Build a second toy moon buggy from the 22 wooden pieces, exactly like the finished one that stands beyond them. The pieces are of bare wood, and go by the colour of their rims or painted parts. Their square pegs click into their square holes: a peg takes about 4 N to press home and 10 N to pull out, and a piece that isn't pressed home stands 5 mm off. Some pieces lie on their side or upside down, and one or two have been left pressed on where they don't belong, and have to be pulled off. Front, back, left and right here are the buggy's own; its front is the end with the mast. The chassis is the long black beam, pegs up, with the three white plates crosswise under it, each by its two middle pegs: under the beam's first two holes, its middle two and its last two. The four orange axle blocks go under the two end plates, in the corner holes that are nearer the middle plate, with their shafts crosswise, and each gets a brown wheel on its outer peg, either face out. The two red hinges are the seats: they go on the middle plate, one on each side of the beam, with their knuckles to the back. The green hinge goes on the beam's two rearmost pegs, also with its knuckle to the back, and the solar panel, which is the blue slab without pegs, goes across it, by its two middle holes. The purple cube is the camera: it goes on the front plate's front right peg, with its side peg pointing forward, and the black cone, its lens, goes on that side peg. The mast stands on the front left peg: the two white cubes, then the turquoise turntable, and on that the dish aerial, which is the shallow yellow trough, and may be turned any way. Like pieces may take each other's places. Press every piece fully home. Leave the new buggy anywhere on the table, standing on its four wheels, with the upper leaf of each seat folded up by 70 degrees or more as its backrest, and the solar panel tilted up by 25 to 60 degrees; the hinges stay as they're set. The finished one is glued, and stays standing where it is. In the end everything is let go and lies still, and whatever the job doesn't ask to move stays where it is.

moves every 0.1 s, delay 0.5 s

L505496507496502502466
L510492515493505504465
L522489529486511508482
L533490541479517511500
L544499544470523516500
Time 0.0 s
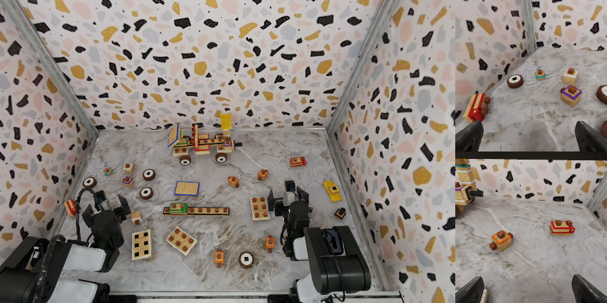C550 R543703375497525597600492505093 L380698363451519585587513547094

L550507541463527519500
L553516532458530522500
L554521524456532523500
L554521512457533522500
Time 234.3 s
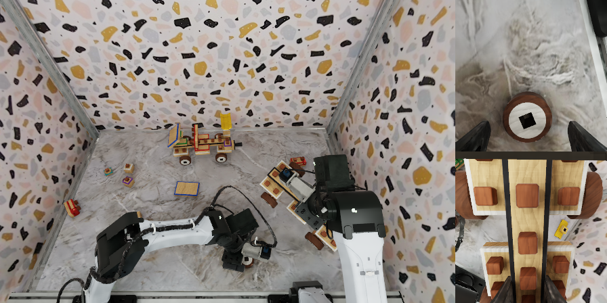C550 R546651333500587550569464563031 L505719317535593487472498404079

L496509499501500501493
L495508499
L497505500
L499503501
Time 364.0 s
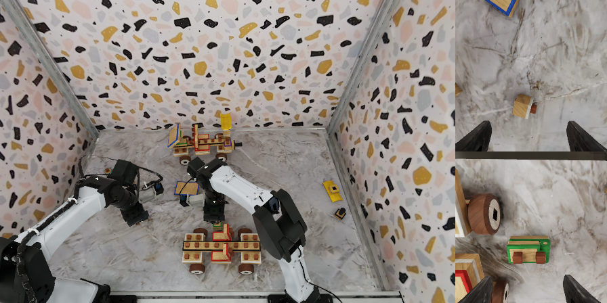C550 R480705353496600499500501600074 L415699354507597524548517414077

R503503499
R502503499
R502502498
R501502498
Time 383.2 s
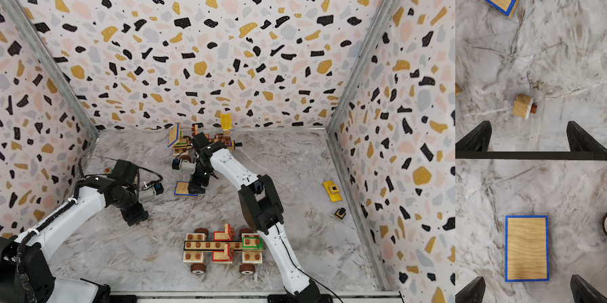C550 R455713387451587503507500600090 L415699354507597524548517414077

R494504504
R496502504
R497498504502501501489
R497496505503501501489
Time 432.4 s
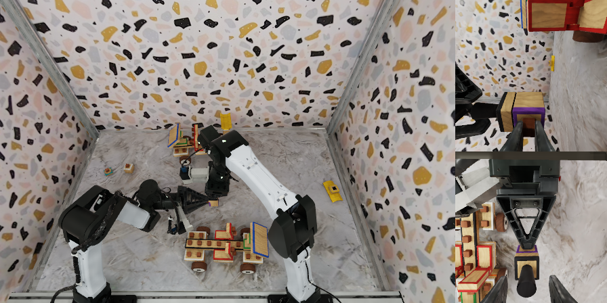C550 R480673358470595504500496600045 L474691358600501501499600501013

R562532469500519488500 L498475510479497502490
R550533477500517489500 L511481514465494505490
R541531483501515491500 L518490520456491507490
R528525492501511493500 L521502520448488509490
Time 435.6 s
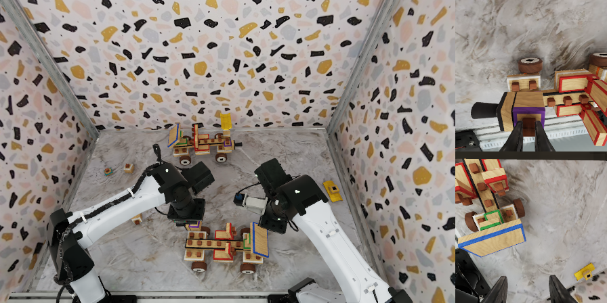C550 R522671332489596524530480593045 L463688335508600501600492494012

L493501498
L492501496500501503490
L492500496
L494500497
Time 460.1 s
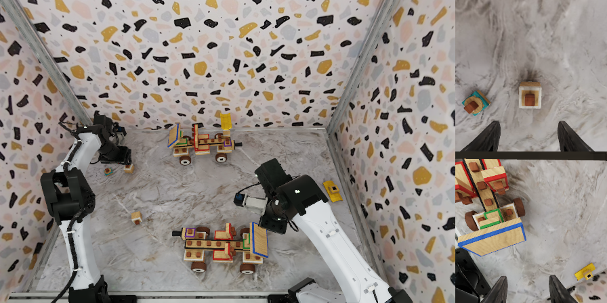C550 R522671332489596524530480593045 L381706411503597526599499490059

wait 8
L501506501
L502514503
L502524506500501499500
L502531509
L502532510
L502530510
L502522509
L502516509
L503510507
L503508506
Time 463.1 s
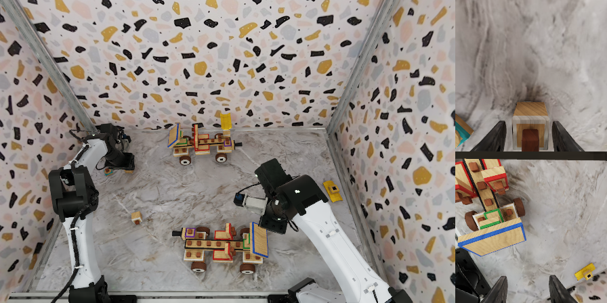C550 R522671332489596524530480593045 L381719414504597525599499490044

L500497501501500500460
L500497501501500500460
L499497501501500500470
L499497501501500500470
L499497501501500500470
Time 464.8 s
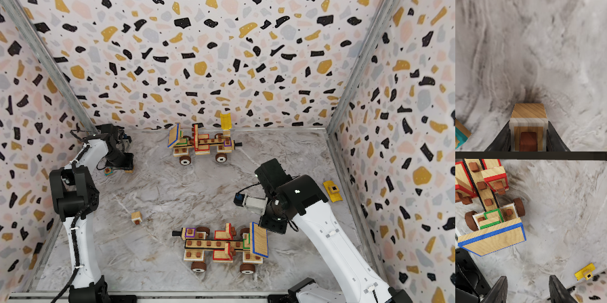C550 R522671332489596524530480593045 L382720414504597525599498490030

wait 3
L500488500
L500477501
L503454501502500501490
L507437500504500501490
L533440488501500500490
L558446479499499499490
L578460468496499499490
L583471462495498499490
L576482454493496500490
L567489450493493500490
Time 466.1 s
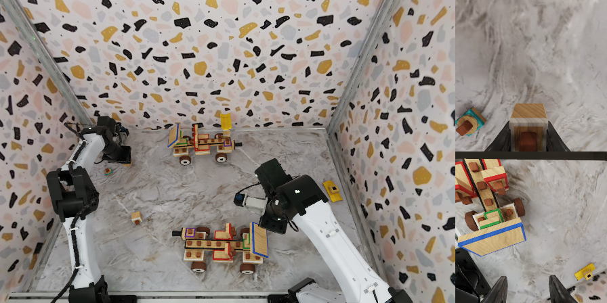C550 R522671332489596524530480593045 L383705416504595530599499490030

L560491446494492501490
L557492443494492502490
L553491439496492502490
L552492436496492502490
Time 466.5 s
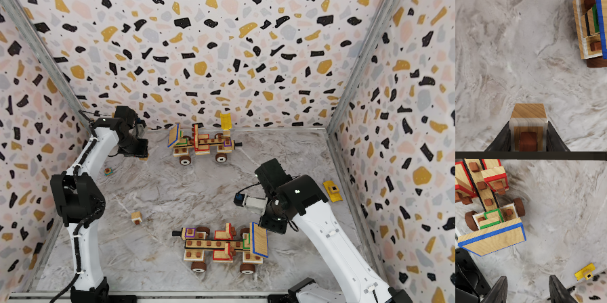C550 R522671332489596524530480593045 L414691406509595529599496484030

L545496430496492503490
L540497429497491503490
L531500424498491504490
L525501422499491504490
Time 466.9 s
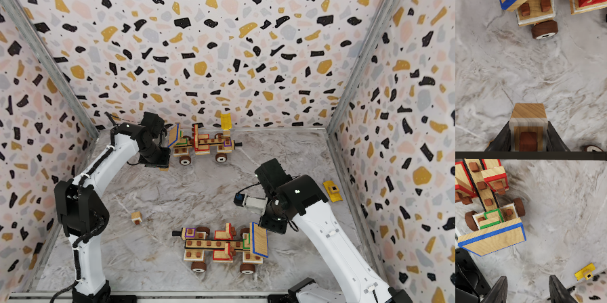C550 R522671332489596524530480593045 L437686388510596525599494486031

L515503425500491504490
L509505430500490504490
L500508439501490504490
L496510446501491504490
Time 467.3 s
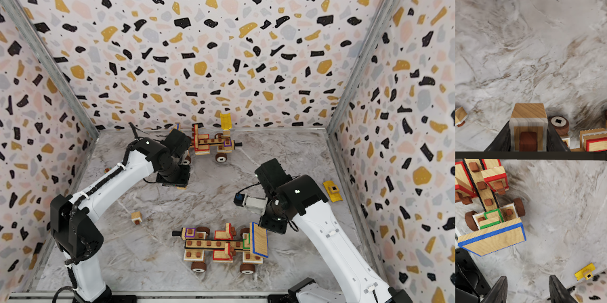C550 R522671332489596524530480593045 L455683364510597523599493487031

L491512456502491505490
L490512464502492504490
L489513473503493504490
L488513479503494504490
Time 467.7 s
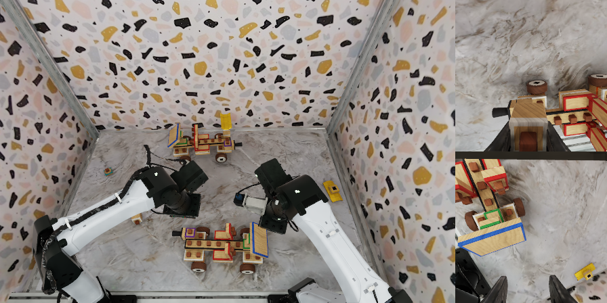C550 R522671332489596524530480593045 L463682338511597522599492488031

L490514486503495504490
L491515491503496504490
L492529498503496505490
L493542501503497505490
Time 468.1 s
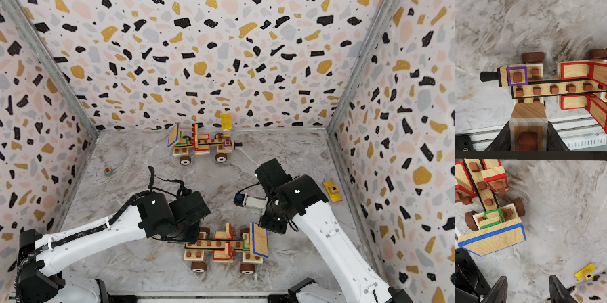C550 R522671332489596524530480593045 L462684322510597522599491492031

L494542504503498505490
L497535505503498503490
L500520507504499502490
L499513506503499503490
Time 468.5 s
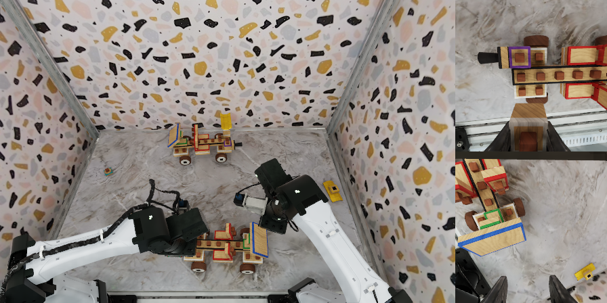C550 R522671332489596524530480593045 L461688317510597523599491494031

L497509505503499504490
L494509504502499505490
L493509504502499506490
L492510503502499506490
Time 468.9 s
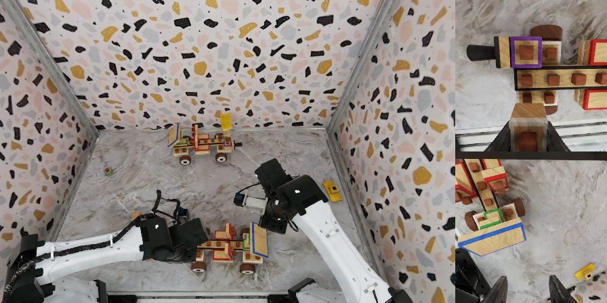C550 R522671332489596524530480593045 L460698316509597523600491496031

L492509502501499506490
L493508501501500505490
L496505501500500503490
L497502500
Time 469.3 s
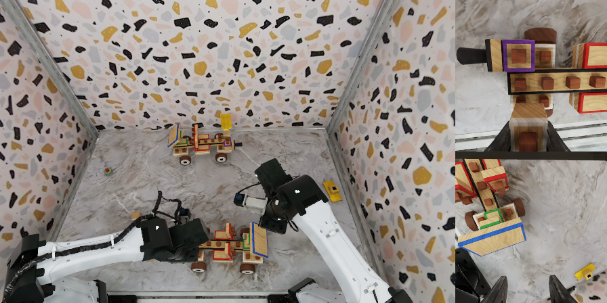C550 R522671332489596524530480593045 L461698317511596525599490496031

hold
hold
hold
L499502499499500502490
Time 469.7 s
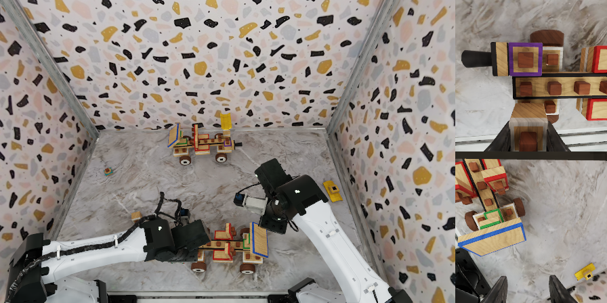C550 R522671332489596524530480593045 L460700318507596526600494496031

L500503499
L501502500
hold
L502498500
L502498500
L502497500
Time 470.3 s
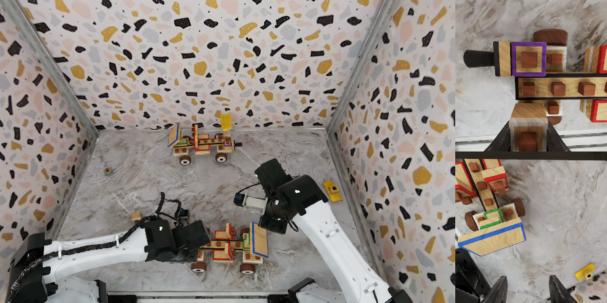C550 R522671332489596524530480593045 L459701318505597525600496496031

L502498500
L502497500
L502498500
L502498500
L502498500
L502498501
L501498501
L501498501
L501498501
L501498501
L501498500
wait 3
L499508500499500503490
L498516499497500506490
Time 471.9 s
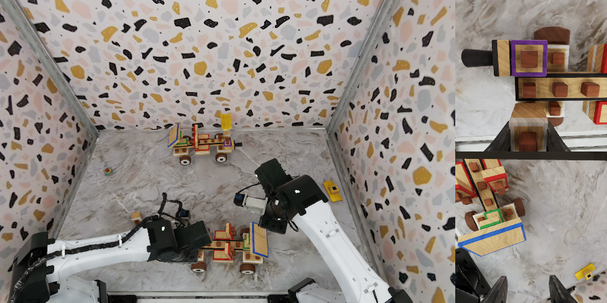C550 R522671332489596524530480593045 L459701318505597525600496496031

L498516499497500506490
L498513499498500505490
L499506499
L499504499
L497507498498500502490
L496511496498500503490
L493516494496500504490
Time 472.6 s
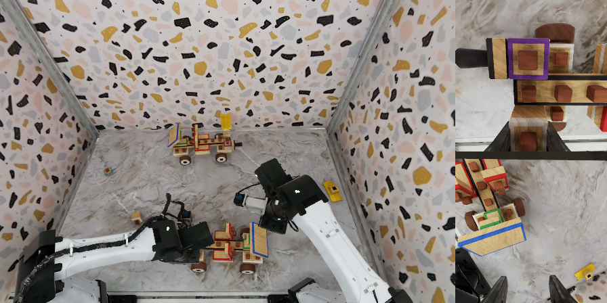C550 R522671332489596524530480593045 L459704318501597524600500496031

L490520491495500505490
L488523490494500506490
L486525488494500506490
L487523489494500506490
L487520489494500506490
L491514493496500504490
L495508496498500502490
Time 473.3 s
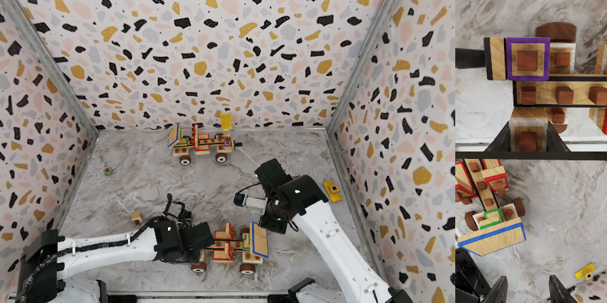C550 R522671332489596524530480593045 L459705318501597524600500496031

L498502498499500500490
L500496500501500498490
L500497500
L500497500
L500497500
L499497500
L499497500
L499497500
L499498500
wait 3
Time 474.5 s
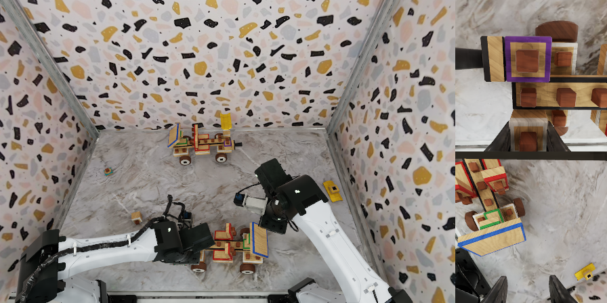C550 R522671332489596524530480593045 L459705318502597524600499496031

hold
hold
hold
hold
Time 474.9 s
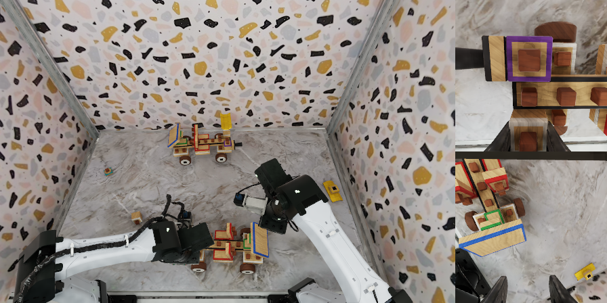C550 R522671332489596524530480593045 L459705318502597524600498496031

hold
L501502500
L501503500
L501503500500500500515
L501502501500500500515
L501501501500500500514
hold
L500503500
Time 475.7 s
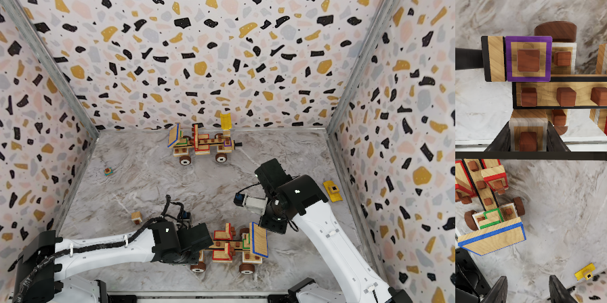C550 R522671332489596524530480593045 L459705317502597524600499496031

L500503500
L500492497
L500481494
L497462499502500500500
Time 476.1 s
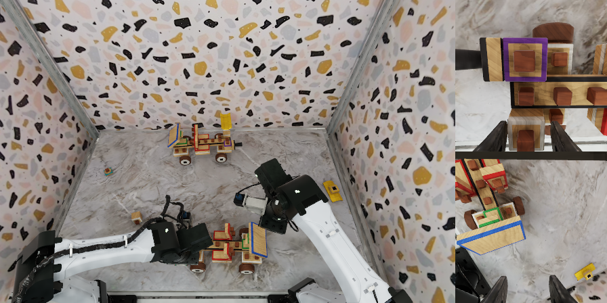C550 R522671332489596524530480593045 L459705317503597525600498496045

L493447504505499499500
L470458528516496497500
L450476548526494498500
L428496559533490502500
L426504562537489504500
L431504555538489506514
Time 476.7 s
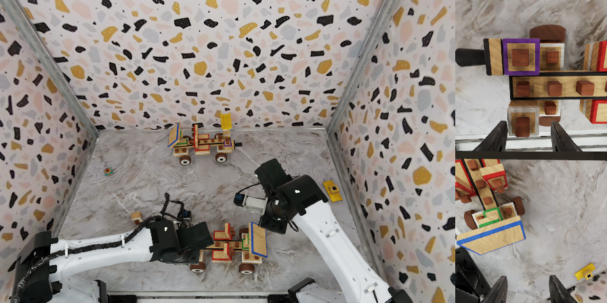C550 R522671332489596524530480593045 L460697317505596526600496496045

L434502550539487506514
L440502540536486508508
L444503533533485508500
L457511525527488507500
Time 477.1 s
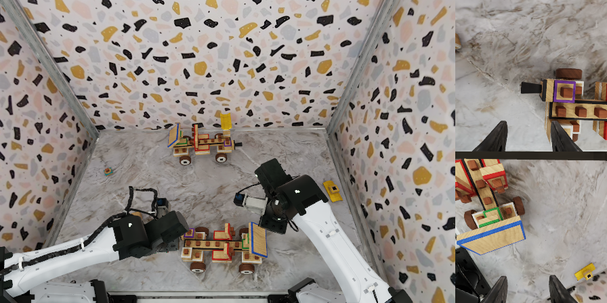C550 R522671332489596524530480593045 L439694330502587550600494505045

L467519519522489506500
L482522516516494503500
L493519516513496500500
L500509516511498498500
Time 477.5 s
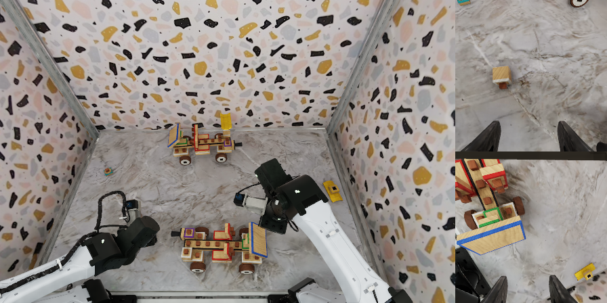C550 R522671332489596524530480593045 L417700340487566574598499519059

L503500516510499496500
L503492514509499496500
L503491511507499497500
L502495507504500499500
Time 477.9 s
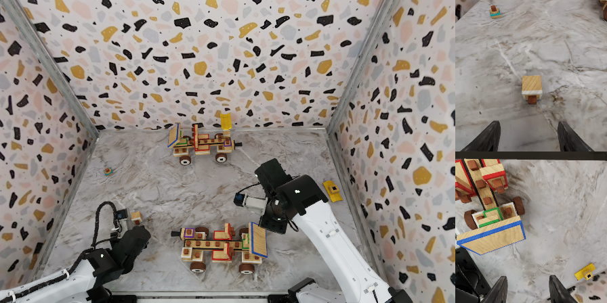C550 R522671332489596524530480593045 L407712342476556580596503526059

L500497504
L499497504
L499498503
L499499502
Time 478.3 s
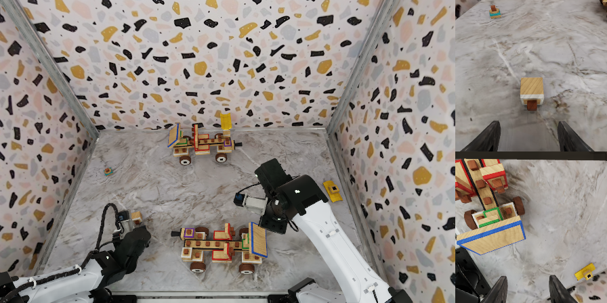C550 R522671332489596524530480593045 L407713345477552582596500527059

hold
hold
hold
hold
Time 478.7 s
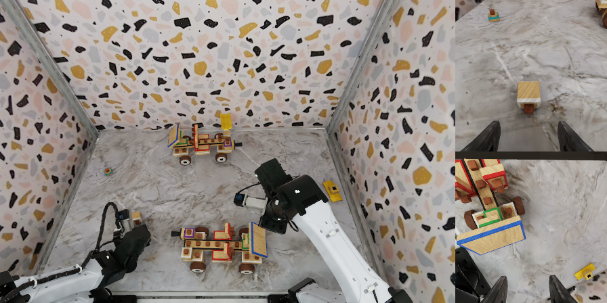C550 R522671332489596524530480593045 L408712346477551583596499527059

L497505506
L496510512
L496515518
L501517523501502498500
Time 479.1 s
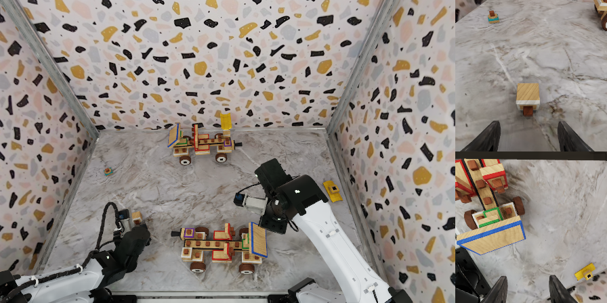C550 R522671332489596524530480593045 L408712346477550584596499527059

L505512524503504495500
L509505525505505494500
L510499521506506493500
L511498518506505494500
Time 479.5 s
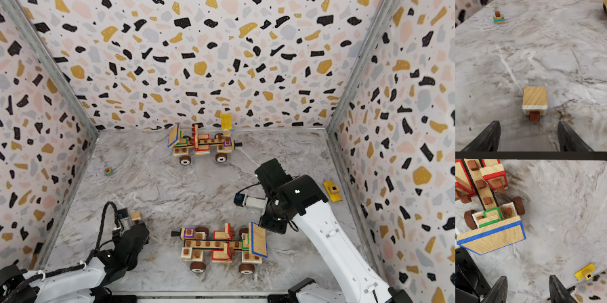C550 R522671332489596524530480593045 L404716348471551581595504531059

L511497513505505495500
L510497509503505496500
L509496506502504496488
L508497504501504496488
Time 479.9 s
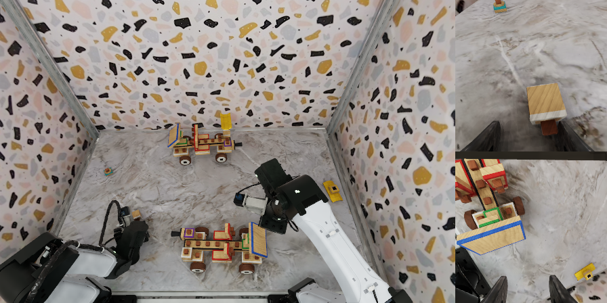C550 R522671332489596524530480593045 L401722353470552580595505532059

L508498503501503496493
L508498503501503497500
L506498503501502497500
L505498503501502498500
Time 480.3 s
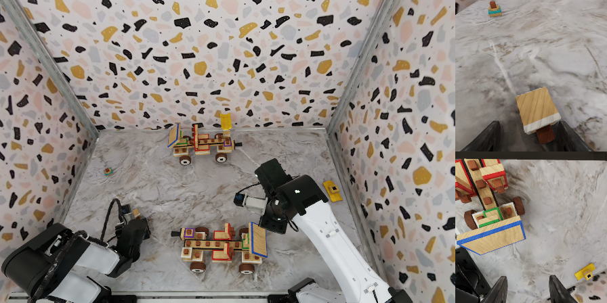C550 R522671332489596524530480593045 L402722355472550582595502531054

L504498502501501498492
L503498502501501499492
L501498501
hold
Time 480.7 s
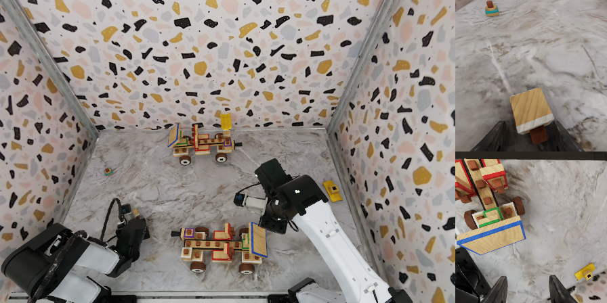C550 R522671332489596524530480593045 L403722355475551582596501529047

hold
hold
L500500500500500500460
L500500500500500500460
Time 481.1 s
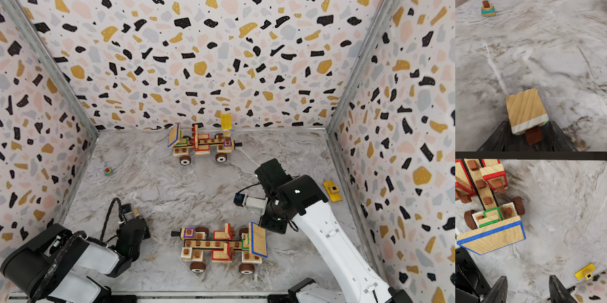C550 R522671332489596524530480593045 L404722356476551583596499528040

L500500500500500500468
L500500500500500500468
L500500500500500500468
hold
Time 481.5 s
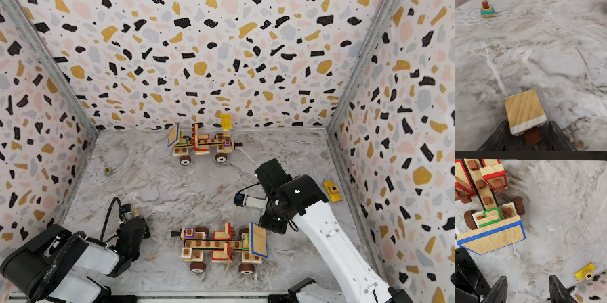C550 R522671332489596524530480593045 L404721356477550583596499528032

hold
hold
hold
L500500500500500500528
L500500500500500500528
L500500500500500500524
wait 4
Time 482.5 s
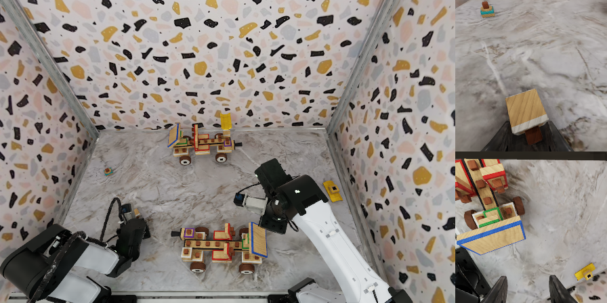C550 R522671332489596524530480593045 L404721356477550583596499527058

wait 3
L502496496
L505492493
L506487485
L504487477497498502500
L499490474496496503500
L493494473494495504500
L489500478493494506500
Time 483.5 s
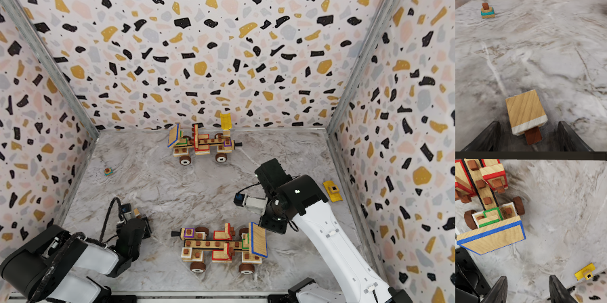C550 R522671332489596524530480593045 L405719356478549584596497526059

L489501482494494506500
L490503488495495506500
L491503492497496505500
L492501496498496503500
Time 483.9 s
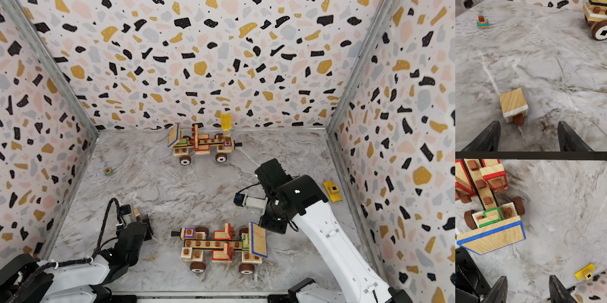C550 R522671332489596524530480593045 L409712350483547587597493523059

L494500498499497503500
L495499499499497502500
L495499499499497502500
L497498500500497502500
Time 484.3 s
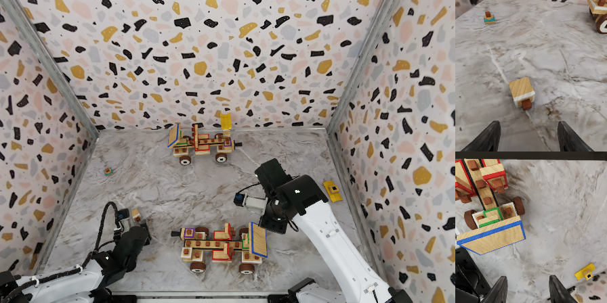C550 R522671332489596524530480593045 L408712347480550584597497525059

L498498500
hold
hold
hold
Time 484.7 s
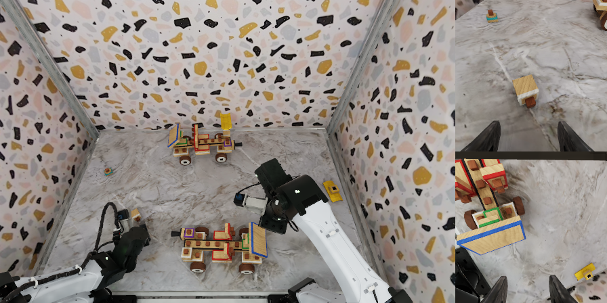C550 R522671332489596524530480593045 L407713346478551583596499526059

hold
hold
hold
hold
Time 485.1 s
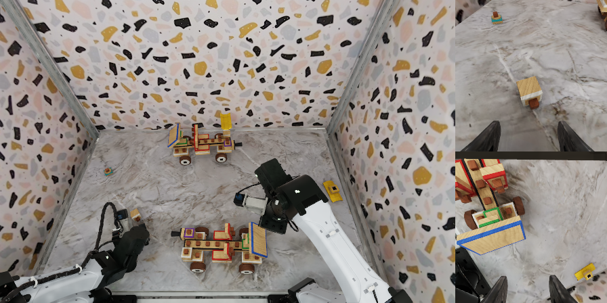C550 R522671332489596524530480593045 L406712346476550583596499529059

L500500501499495499500
L500501501498489499500
L501499502500482500500
L499499500502477502500
L496499498505478504500
L492496496507480504500
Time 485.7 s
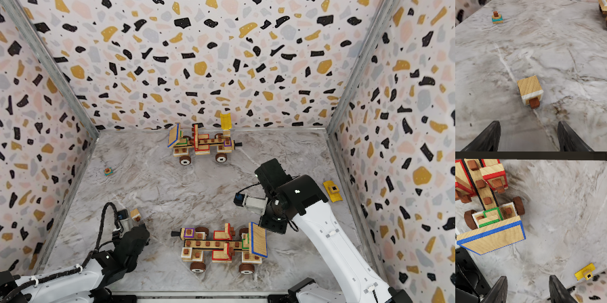C550 R522671332489596524530480593045 L407712346475550583596499529059

L489496495507484505500
L489496495507488505500
L491500497506491505500
L492503498506492506500
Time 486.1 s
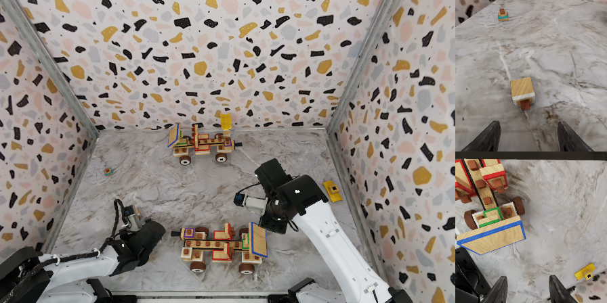C550 R522671332489596524530480593045 L411712349462550578590500544059

L491505500504494506500
L490505501503496505500
L490502500502498503500
L491501499501499503500
